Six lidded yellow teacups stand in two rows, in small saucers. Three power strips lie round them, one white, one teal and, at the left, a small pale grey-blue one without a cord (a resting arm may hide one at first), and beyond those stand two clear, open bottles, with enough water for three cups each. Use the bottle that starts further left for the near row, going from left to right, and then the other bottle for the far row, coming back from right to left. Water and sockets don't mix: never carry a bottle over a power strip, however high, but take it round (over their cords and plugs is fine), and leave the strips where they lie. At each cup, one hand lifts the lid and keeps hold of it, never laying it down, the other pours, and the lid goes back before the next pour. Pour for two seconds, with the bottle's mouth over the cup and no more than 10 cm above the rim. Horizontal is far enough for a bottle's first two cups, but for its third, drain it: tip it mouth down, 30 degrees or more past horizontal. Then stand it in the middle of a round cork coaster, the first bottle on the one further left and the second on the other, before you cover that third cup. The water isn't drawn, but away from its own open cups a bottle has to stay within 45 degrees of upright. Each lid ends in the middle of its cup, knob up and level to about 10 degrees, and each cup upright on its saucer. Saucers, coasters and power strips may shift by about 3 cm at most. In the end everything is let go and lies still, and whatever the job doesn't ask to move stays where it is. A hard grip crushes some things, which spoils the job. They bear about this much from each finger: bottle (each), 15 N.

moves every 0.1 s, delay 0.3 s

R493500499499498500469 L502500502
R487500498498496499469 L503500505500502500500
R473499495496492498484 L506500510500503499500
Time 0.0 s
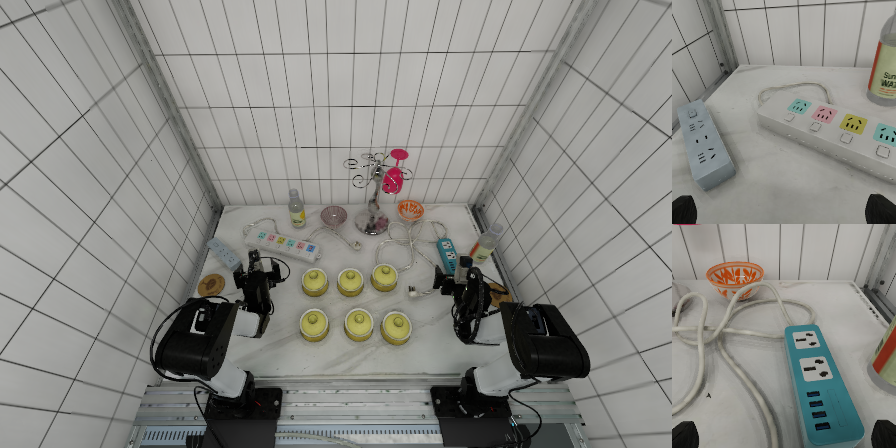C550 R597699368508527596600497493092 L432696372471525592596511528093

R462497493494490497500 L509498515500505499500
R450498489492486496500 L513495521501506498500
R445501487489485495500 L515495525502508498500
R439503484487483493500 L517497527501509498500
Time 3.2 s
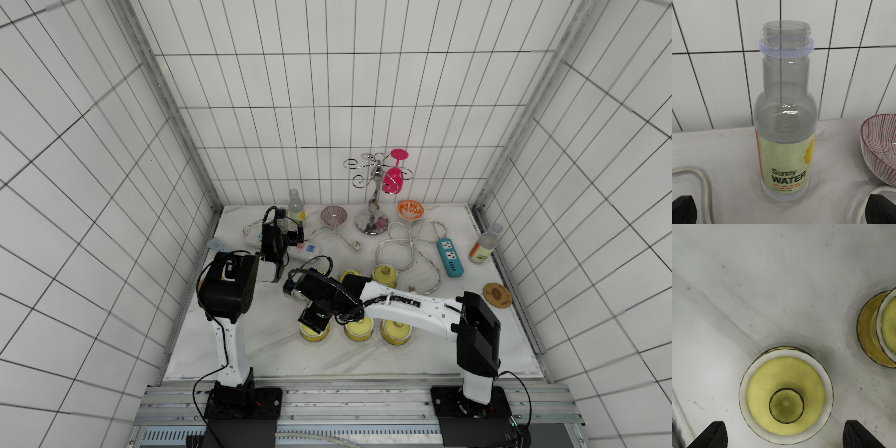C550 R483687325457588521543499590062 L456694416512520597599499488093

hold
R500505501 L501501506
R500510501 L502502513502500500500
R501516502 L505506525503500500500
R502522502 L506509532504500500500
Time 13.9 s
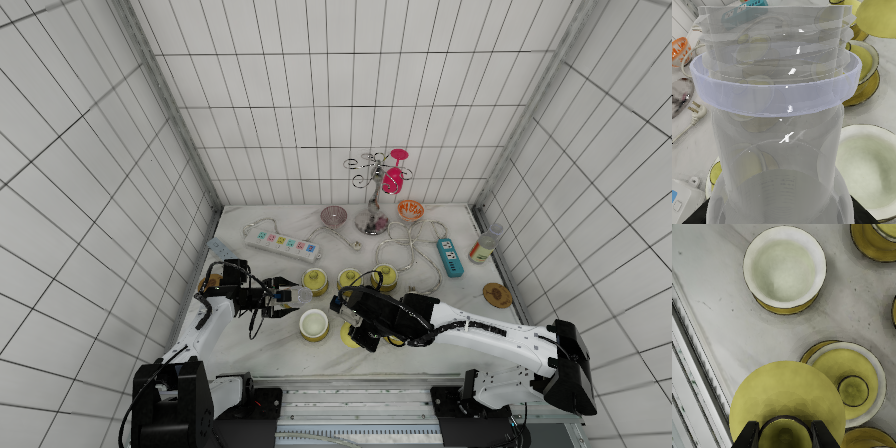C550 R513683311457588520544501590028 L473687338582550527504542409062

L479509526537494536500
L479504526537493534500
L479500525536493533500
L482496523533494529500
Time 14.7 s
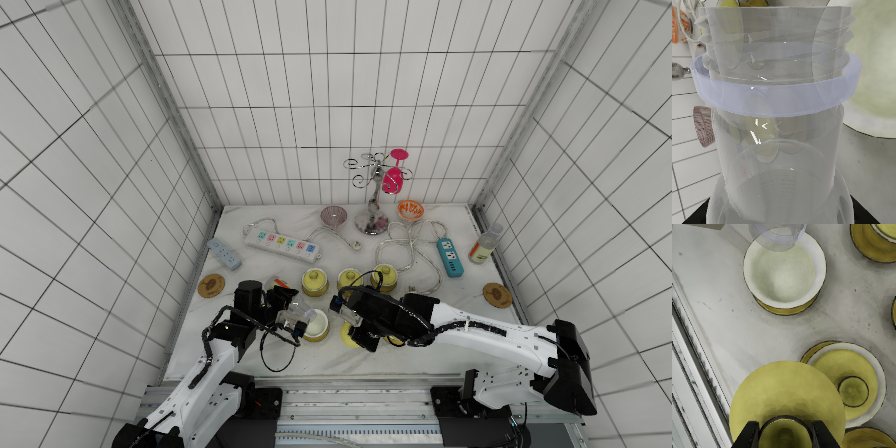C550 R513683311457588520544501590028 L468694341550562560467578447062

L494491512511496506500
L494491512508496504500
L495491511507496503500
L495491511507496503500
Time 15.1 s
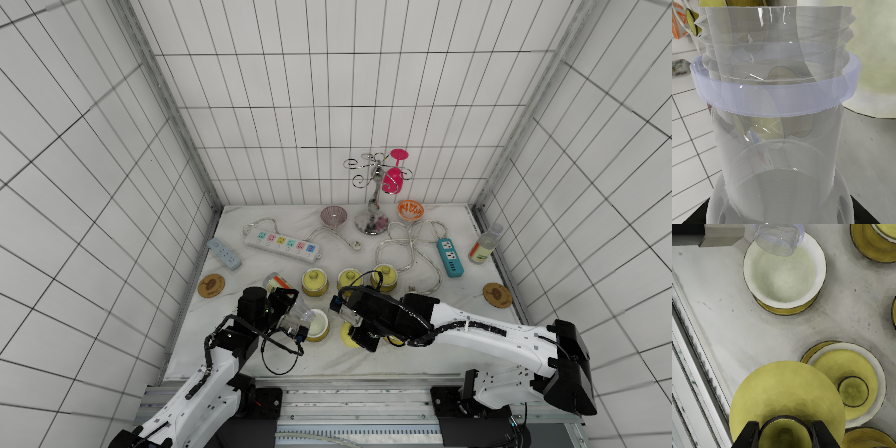C550 R513683311457588520544501590028 L467694342543559568457580458062

L495491511507496503500
L496491511507497503500
L496492510506497503500
L497494507504498502500
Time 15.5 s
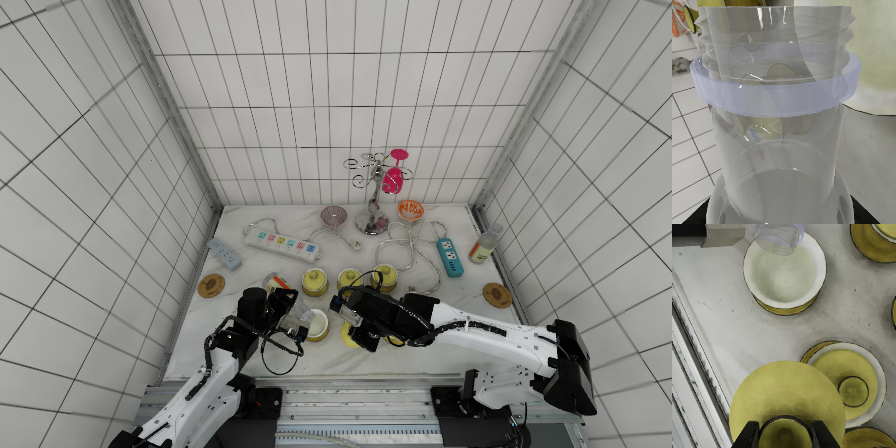C550 R513683311457588520544501590028 L467694342542559569456580459062

L498496504
L500497503
L500498501
hold
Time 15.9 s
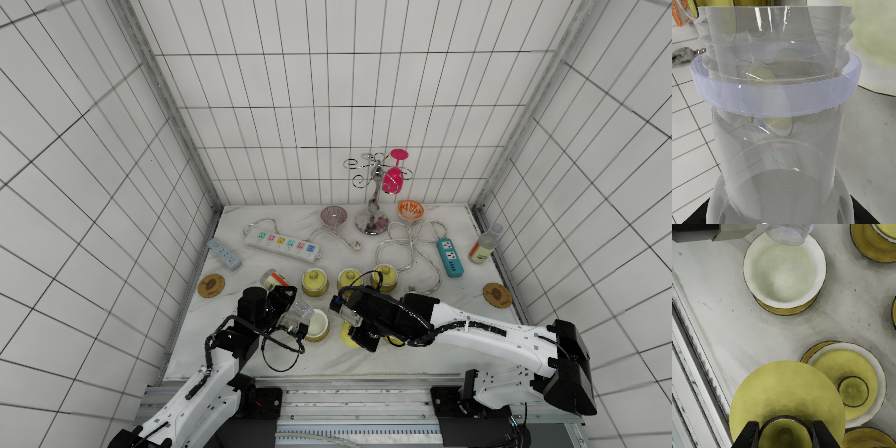C550 R513683311457588520544501590028 L466692344539556573455581461062

L501498500
L501498500
L501498500
L501498500
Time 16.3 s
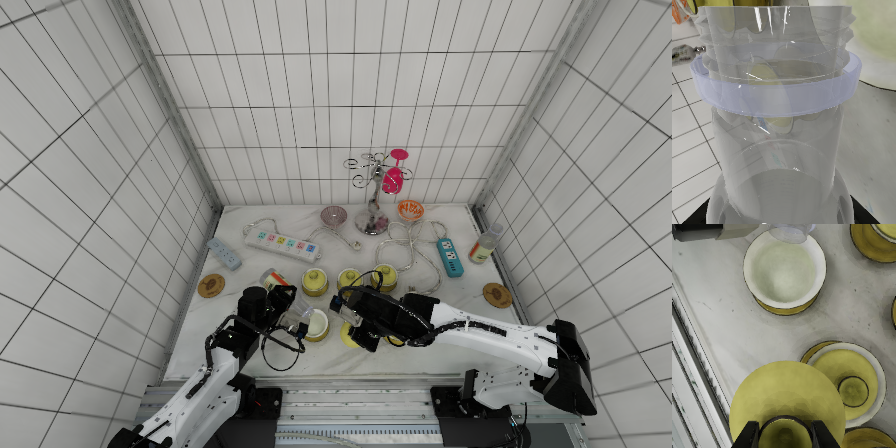C550 R513683311457588520544501590028 L465692345538556573455581462062

L501498500
L501498500
L501498500
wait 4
L504502497496501495500
L507504494492502490500
L509505490485502483500
L510506488480501478500
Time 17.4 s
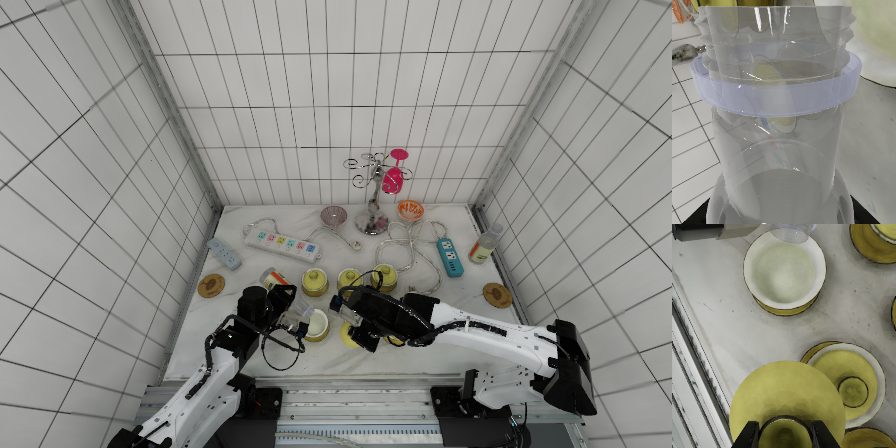C550 R513683311457588520544501590028 L466691345539556573455581462062

L511506486475501473500
L512505483472501470500
L513503481468501467500
L514500479466502465500
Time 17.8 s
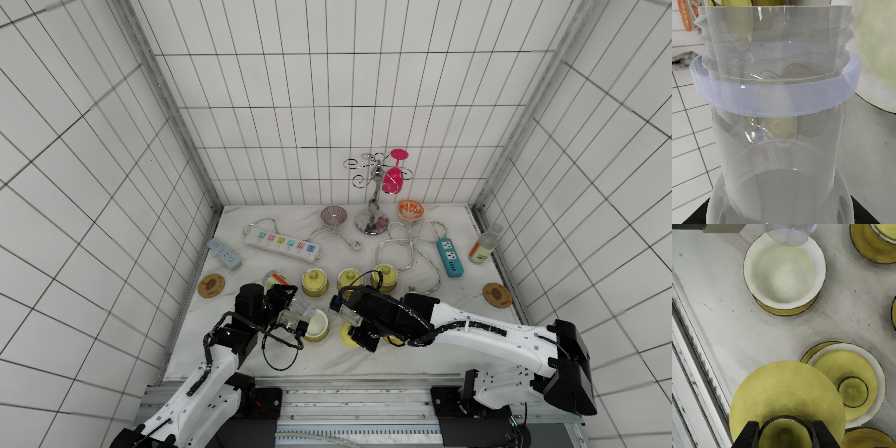C550 R513683311457588520544501590028 L467692344548557567467582453062

R493501503 L512496483464500464500
R485502506 L509494485463499463500
R467506515 L500490496462495463500
R453513522 L493488504461492463500
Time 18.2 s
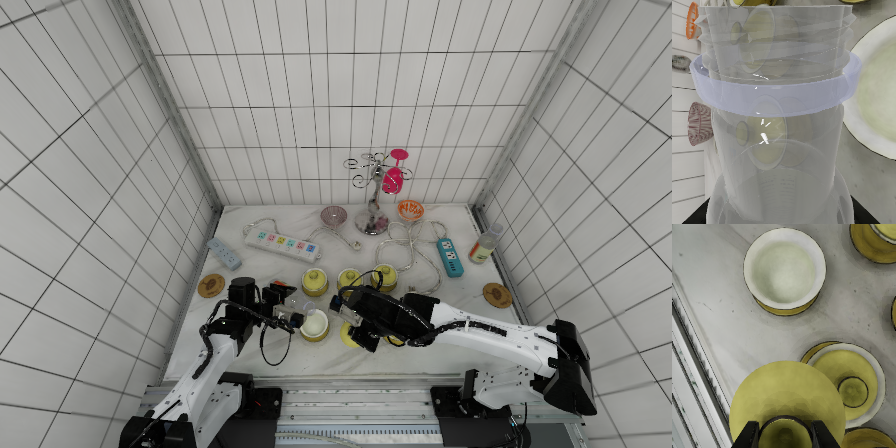C550 R513683311456588520544501590028 L469693341563557553492573432062

R442519528 L486488513462489467500
R438521529 L483489516463487470500
R448520524 L486489515467488476500
R461521518 L489490512470489481500
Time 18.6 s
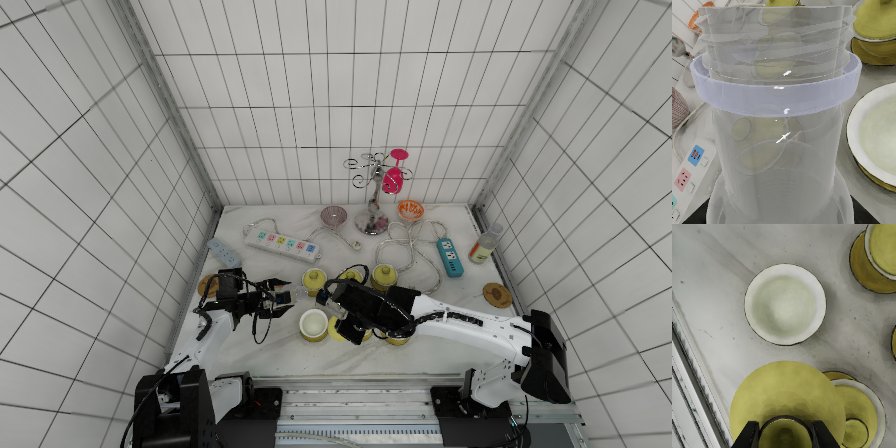C550 R502683316456587520544501590028 L465691345576550542519545413062

R479524510 L494490508474491486500
R489528506 L496491506477493490500
R496531502 L499492503480494494500
R499534501 L500494502482495496500
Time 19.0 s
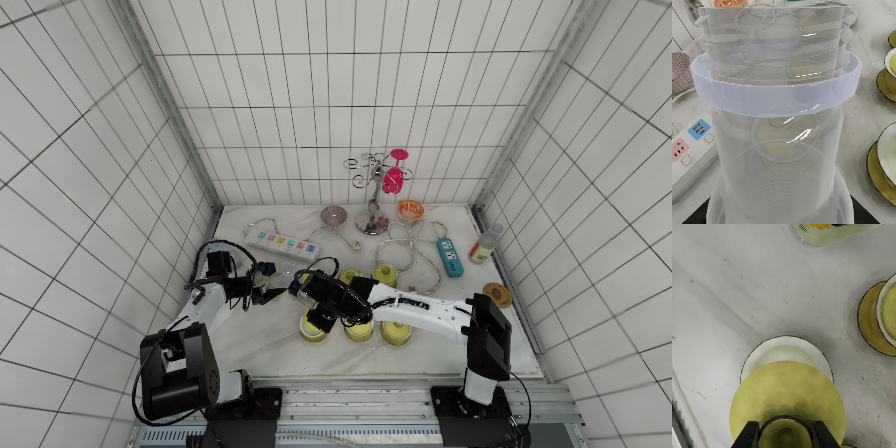C550 R485688324455587521544501590028 L459687353579546540537516409062

R502536499499500497500 L502497499484496499500
R503537499499500496500 L503499498486497501500
R503533499499500496500 L505502496488498502500
R503529499499500497500 L505502496490498502500
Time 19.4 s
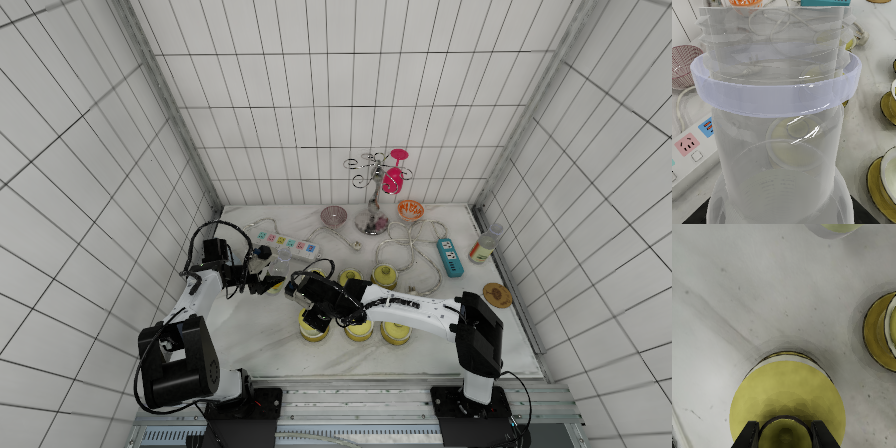C550 R483691325454586521544501590028 L458681358578547540543505410062

R504526499499500497500 L505503495491499502500
R505525499499500496500 L504503495493499501500
R505523498498500496500 L502504495494499500500
R506522498498500495500 L500506494495499500500
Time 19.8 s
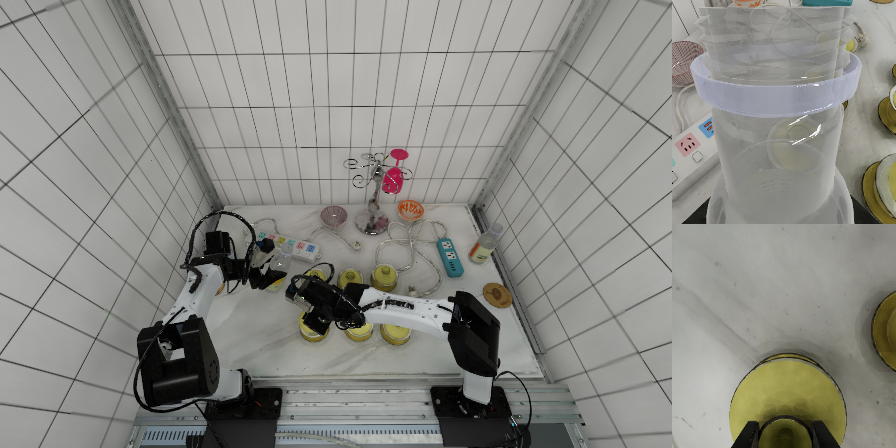C550 R482696325453586522544501590028 L460678359577551538544502410062

R507522497498500495500 L500506494495500500500
R507522497498500495500 L500505494495500500500
R507522497498500495500 L500505494495500500500
R506520497498500495500 L500505496496500500500
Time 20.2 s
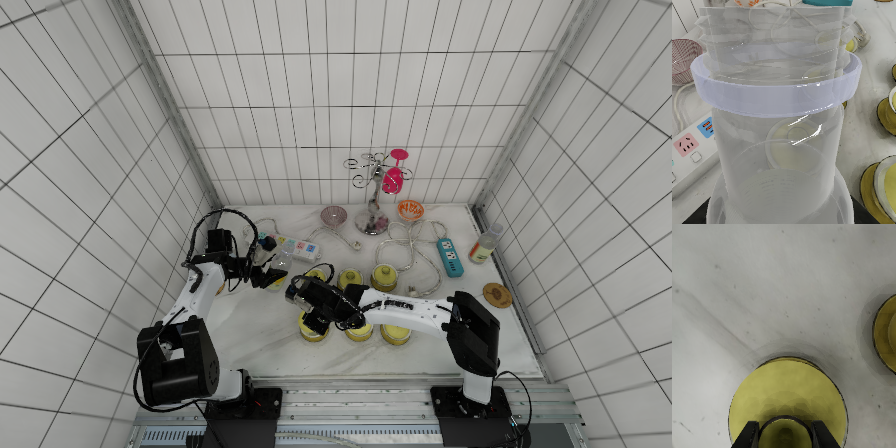C550 R482696325453585522544501590028 L460678359576553538544501410062

R504512498499500497500 L500504497
R502503500 L500503499
L500502500
hold
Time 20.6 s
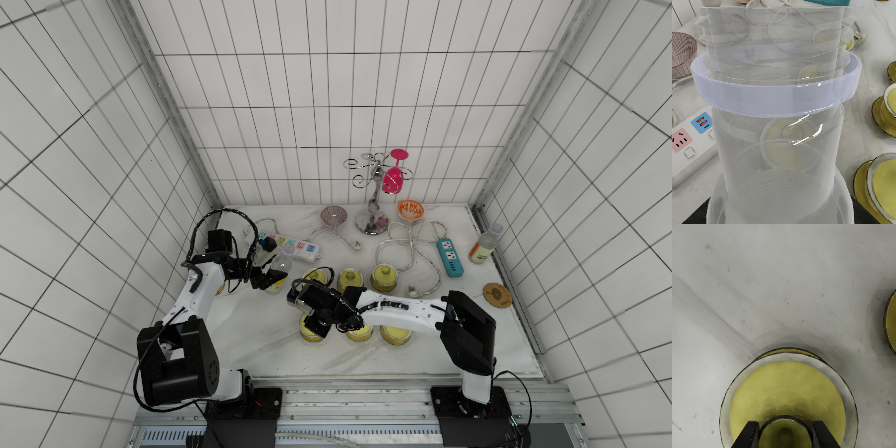C550 R483701325456587520544501590028 L460678358576554536544498410062

hold
hold
hold
hold
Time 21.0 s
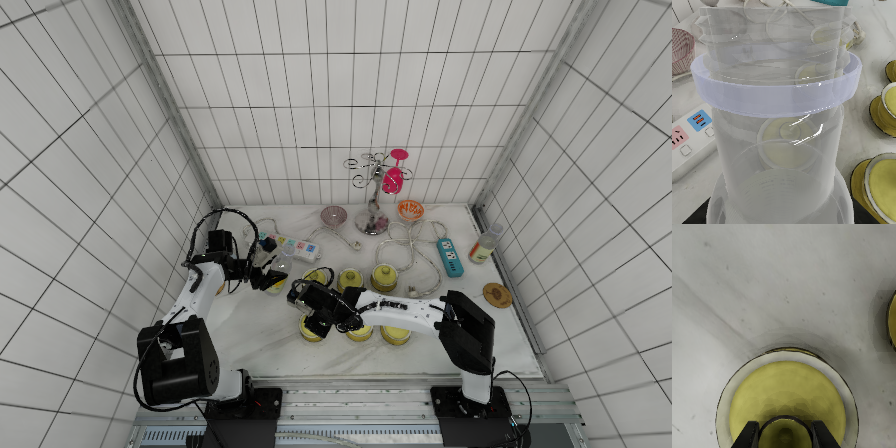C550 R483701325456587520544501590028 L460679357576554536544496411062

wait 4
R502500499500500499518
R502500499500500499518
R500499500500500500511
R498496501
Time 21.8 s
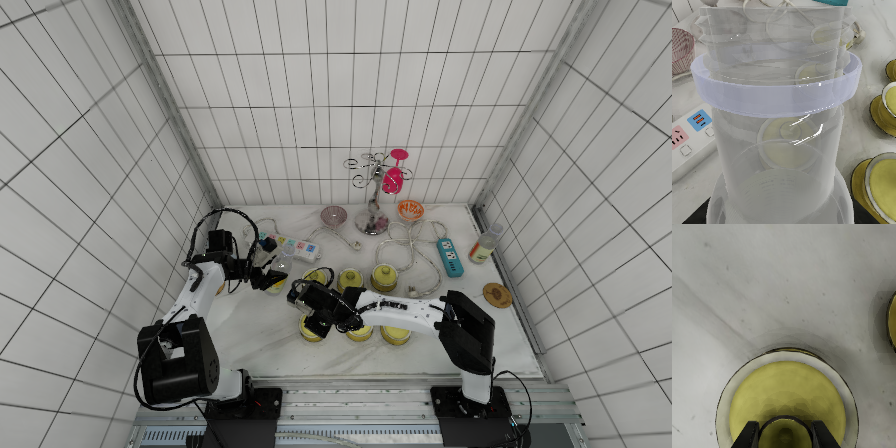C550 R483702325456587520544501590031 L460679358576554536544496410062

R498496501
R498496501
R498491501500500501516
R498486501500500501516
R501476501500501501509
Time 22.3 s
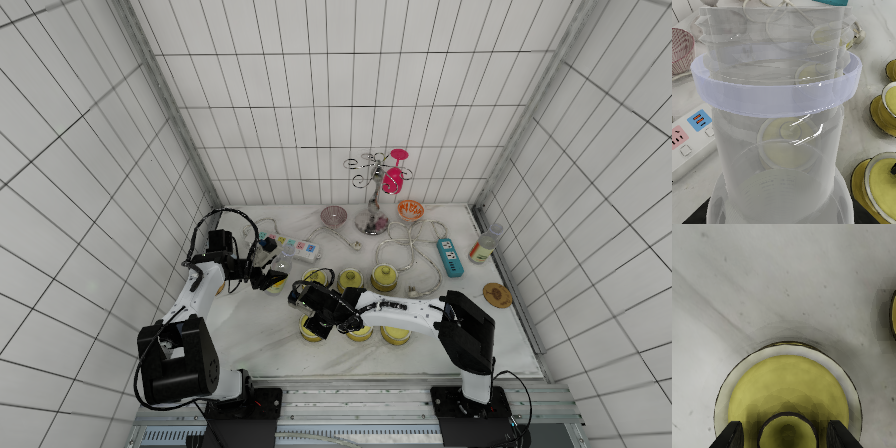C550 R484703324457588520543501590045 L460679358576554535544496410062

R502466502
R514461503501503503500
R526462503501505503500
R541471503501507502500
